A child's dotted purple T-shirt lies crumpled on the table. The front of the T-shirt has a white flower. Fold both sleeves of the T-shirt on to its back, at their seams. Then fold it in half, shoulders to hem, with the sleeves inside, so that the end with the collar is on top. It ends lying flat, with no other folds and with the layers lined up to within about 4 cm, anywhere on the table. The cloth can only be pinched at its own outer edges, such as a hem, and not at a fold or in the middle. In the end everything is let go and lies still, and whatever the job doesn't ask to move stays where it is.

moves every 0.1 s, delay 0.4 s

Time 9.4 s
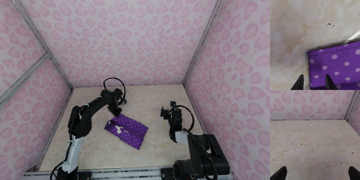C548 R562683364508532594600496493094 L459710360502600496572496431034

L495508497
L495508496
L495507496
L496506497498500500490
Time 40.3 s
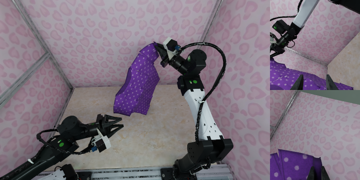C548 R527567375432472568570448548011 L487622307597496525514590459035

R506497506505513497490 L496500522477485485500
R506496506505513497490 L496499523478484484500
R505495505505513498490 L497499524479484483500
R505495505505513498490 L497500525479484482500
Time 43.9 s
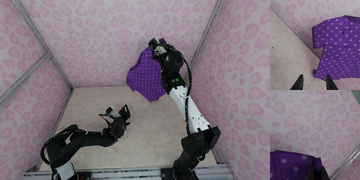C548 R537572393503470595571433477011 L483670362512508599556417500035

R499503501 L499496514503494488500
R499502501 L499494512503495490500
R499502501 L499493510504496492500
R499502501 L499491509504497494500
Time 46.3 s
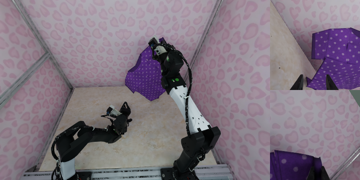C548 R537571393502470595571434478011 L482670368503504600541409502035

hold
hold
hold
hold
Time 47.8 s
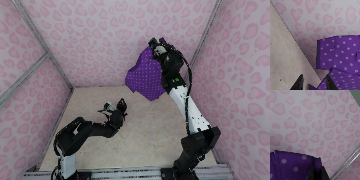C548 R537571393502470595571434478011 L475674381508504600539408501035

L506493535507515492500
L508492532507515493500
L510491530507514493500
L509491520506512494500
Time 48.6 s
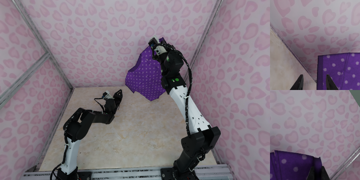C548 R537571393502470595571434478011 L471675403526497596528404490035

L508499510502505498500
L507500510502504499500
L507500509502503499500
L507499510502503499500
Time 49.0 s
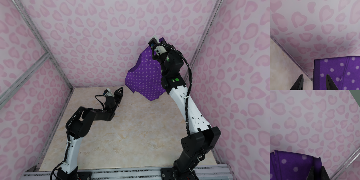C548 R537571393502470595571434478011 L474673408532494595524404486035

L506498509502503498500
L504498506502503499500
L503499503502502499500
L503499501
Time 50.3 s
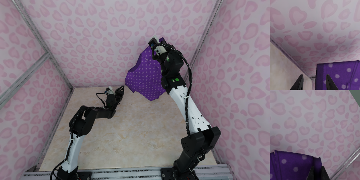C548 R537571393502470595571434478011 L476675412536493593522404485035

hold
hold
hold
hold
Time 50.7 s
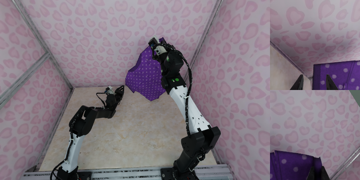C548 R537571393502470595571434478011 L476674412536491593521404483035

L504501502502496501500
L509500504504493501500
L511500506505492501500
L512501506504492502500
L508500503503494502500
L504499504502496502500
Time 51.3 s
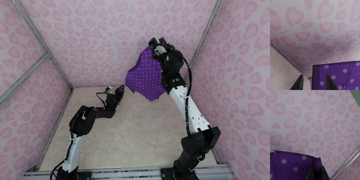C548 R537571393502470595571434478011 L476673413535490593521404482035

L502499505501496502500
L504500506500497502500
L505502506500498502500
L506505506498498502500
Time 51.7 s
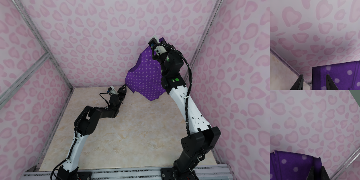C548 R537571393502470595571434478011 L480673415531486594522405479035

L507509506497498503500
L505510504497498503500
L505510501497499504500
L504511500497499504500
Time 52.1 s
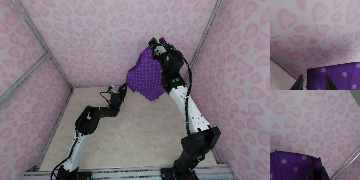C548 R537571393502470595571434478011 L481671418529483594521405476035

L503510500497499504500
L503510500497499503500
L503509500497499503488
L503508499497499503488
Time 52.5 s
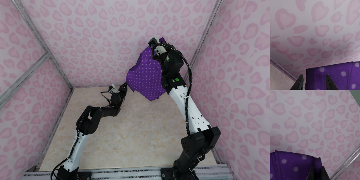C548 R537571393502470595571434478011 L481671419529483594521405476035

L502506499498499502493
L501503500
hold
hold
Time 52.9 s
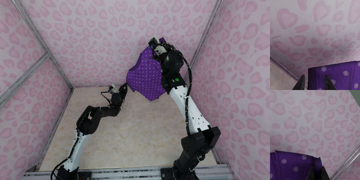C548 R537571393502470595571434478011 L482673419529485595523405478024

L499499500500500500493
L499499500500500500493
hold
hold
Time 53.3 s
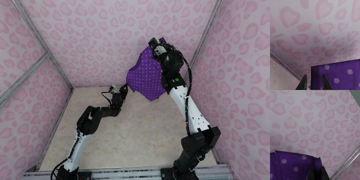C548 R537571393502470595571434478011 L482673419529486595524405479024

hold
hold
L500499500500500500495
L500499500500500500495
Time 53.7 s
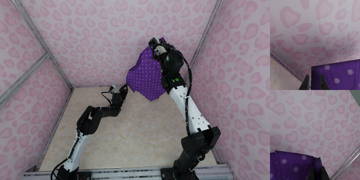C548 R537571393502470595571434478011 L482674419528487595524405479017

hold
hold
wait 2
L500499500500500500487
L500499500500500500487
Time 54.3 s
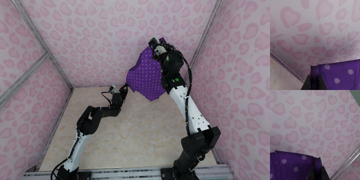C548 R537571393502470595571434478011 L482674419528487595524405479013

L500498499500500500490
L500498499500500500490
L500498500501500499490
hold
hold
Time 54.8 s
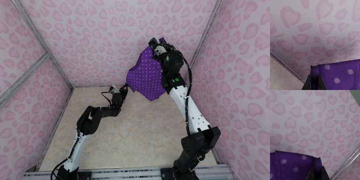C548 R537571393502470595571434478011 L482674419528487595525405480011

hold
hold
hold
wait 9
R500498492499500503490 L491492493500501502490
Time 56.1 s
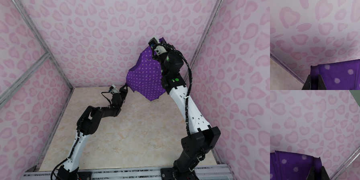C548 R537571393502470595571434478011 L482673419528486595524405479011

R500495484498499507490 L481482486501501504490
R500493477497499511490 L474474478502502506490
R500493478497499509490 L479467482504502505490
R503490473497499510490 L477452483507502504490
R504491471497499511490 L477451480507502505490
R503493470495498513490 L474457473505503507490
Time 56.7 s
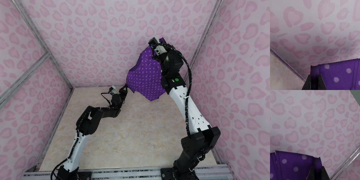C548 R537571393503471596573435478011 L480676416529489595526405481011

R502496476496499510490 L480465479505503506490
R502498477495499510490 L480465479505503506490
R502499478494499511490 L480467477504503507490
R501499475493498512490 L476467472502503509490
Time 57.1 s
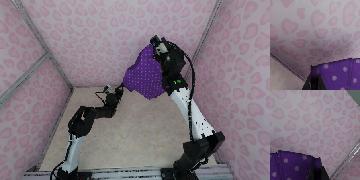C548 R536567386504472596580443480011 L472666411529488595530407479011

R503495471493497513490 L474460471503503509490
R505490468494497514490 L474459471503503510490
R506489466495497514490 L475464470502504510490
R505493474496498511490 L485482478499504509490
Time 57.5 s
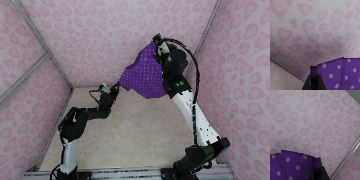C548 R536567381505477597585450483011 L466657406531486594534409475011

R503497476495498510490 L486487477498503509490
R502500477493498511490 L485488476497503510490
R501500475492497512490 L480485471496503511490
R503499478494498509490 L483484477498503509490
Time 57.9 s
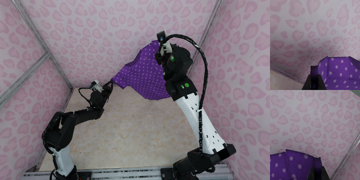C548 R536564374505481598590459487011 L458643399532482593537412470011

R506499476494498510490 L484482475499503509490
R505500475494497511490 L485487473497503510490
R503501473493496512490 L482489469495503511490
R503502478494497509490 L486492475496503509490
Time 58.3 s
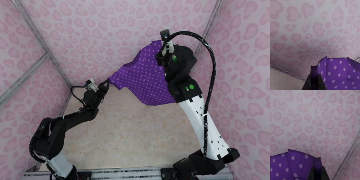C548 R536562369504486599595469492011 L452634393534483592543415469011

R504502478494497509490 L486489474496503509490
R504504477493497510490 L487493474495503510490
R502505475492496512490 L483491470494503511490
R503504479493497509490 L487493475496502509490
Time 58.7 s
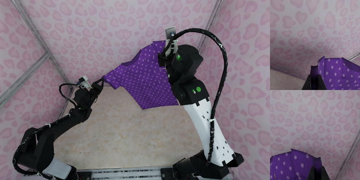C548 R536561364503490599597477495011 L448627387536484592547418468011

R504505478493496510490 L489491473496502509490
R504507477492496510490 L489491473495503510490
R502509475491494511490 L485486469495503510490
R500509473491492512490 L483475464497502510490
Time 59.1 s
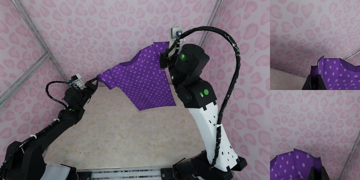C548 R537560358500495600599487500011 L442618379538487592552421467011

R500511473490491513490 L485468461498503511490
R499513473490491513490 L487470461497503511490
R499518473489491513490 L488477460496503512490
R498524473488490514490 L489485459494503512490
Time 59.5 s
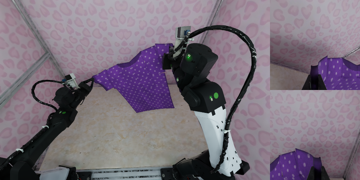C548 R538560354498499600600496502011 L438616373539492592556423470011

R498526476488490513490 L491491462493502511490
R498532476487489513490 L491493460493502512490
R497537478487489513490 L492493457493502512490
R495538481487489512490 L492496459493502511490
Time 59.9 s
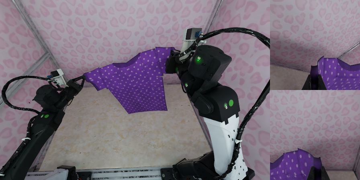C548 R538561346488505599599512511011 L433602361541495591563429468011

R494539480487488513490 L494496456493502511490
R494539479488487514490 L496497454492502512490
R494536481488488513490 L497500460492502511490
R492534478489487513490 L498501457492502511490
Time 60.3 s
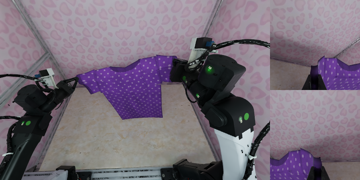C548 R540567339481510598596524516011 L430597352541501591568433470011

R491533476489486514490 L498504455491501511490
R491534479489487511490 L499507459491501509490
R490530473490488510490 L499510455491501508490
R489528467489489508490 L499515453490501507490
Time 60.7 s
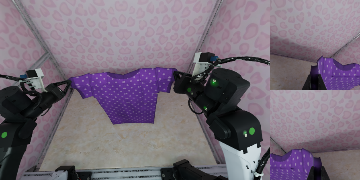C548 R542577333471517594590538521011 L428591340541508591574439472011

R491529467489491507490 L499516456490501506490
R494529468488493504490 L499518459490501504490
R494530473487495502490 L500521464490501503490
R495529476488496501490 L501522469491501502490
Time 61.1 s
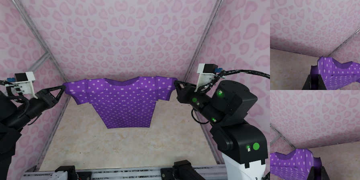C548 R542583326461519590583549526011 L428589328541515590578443474011

R496530483487497501490 L502521475491502502490
R498525487489499500490 L502516481494502502490
R498525490490499500490 L502515484495502501490
R498526493491499499490 L502514486496501501490
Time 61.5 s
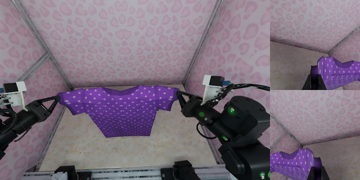C548 R542585314456519588579554528011 L428591316539521589580444478011

R501526495491501499490 L502515487496501501490
R502525495492501499490 L501517490496501501490
R502524496492501499490 L499520492495500501490
R502525496492501499490 L500522493494500501490
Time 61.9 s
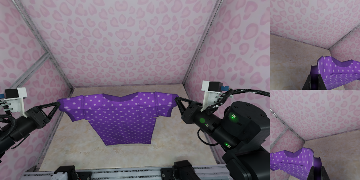C548 R540588310453523585578556528011 L428594311540526588580444480011

R501522497492501499490 L501520494495501501490
R501520498493501499490 L501516495496501501490
R501517499494501499490 L500514497496501501490
R502516500494501498490 L501513497496501501490
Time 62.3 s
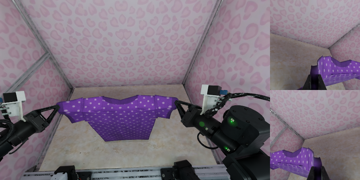C548 R540591309453525585578557527011 L428595309540526588580444481011

R502515500494501498490 L501513497496501501490
R501515500494501498490 L502512497497502501490
R501513500495500498490 L501510498
R501510501497500499490 L501507498
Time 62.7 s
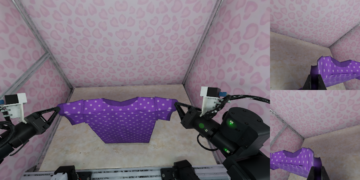C548 R540593308453526584578558526011 L428597308539527588580443481011

R501506501 L501503499
R497502499
R496499497501497500490
R497498497
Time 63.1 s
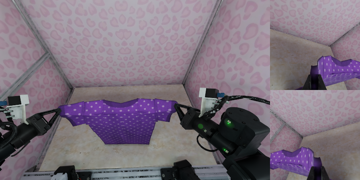C548 R541595308455530584579558522011 L428599307540529587581444482011

R498498498
hold
R502499502
R504499503
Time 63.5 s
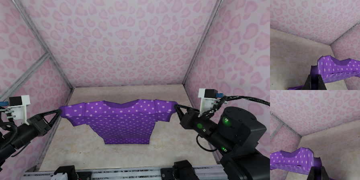C548 R541597308455531584579558522011 L429600307541530586580444482011

R502499503
R501499502
R501499502
hold
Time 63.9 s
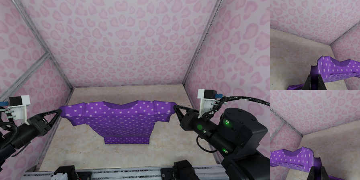C548 R540597307453531583578558523011 L429600307541530586580444482011

hold
hold
R500498511 L500498510
R500497521502500500490 L500497520502500499490
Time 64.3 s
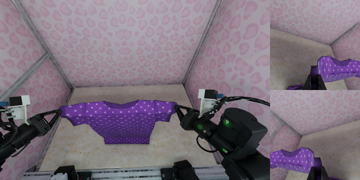C548 R541597308454531583579557522011 L429600307541530586581444482011

R499504533 L500503533
R495511540501497500490 L499509545
R494509531501496500490 L499508539
R494509529501496499490 L499509538500498500490
R495510529502497498490 L499509536501498501490
R496513529501497498490 L499511536500498501490
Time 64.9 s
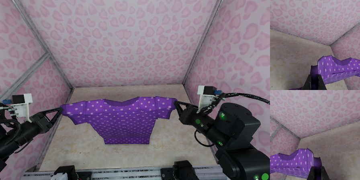C548 R542598314457531585579558519011 L428602311541530586580443482011

R496520531499499497490 L498518539498496502490
R497522532498500495490 L498522539498495504490
R498524532498501494490 L499524539498495505490
R499524533498502493490 L497524539499494506490
